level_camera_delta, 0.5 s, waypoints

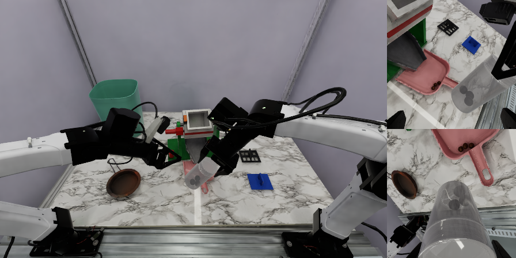R 54 437 337, -48 88 5, 78 45 -44, 62. L -71 419 377, 78 54 31, 55 -36 -76, 94. Camera 636, 1 64 77, 100 -1 0

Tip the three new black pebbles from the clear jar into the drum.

R497501497499498502490 L522567460546562468501
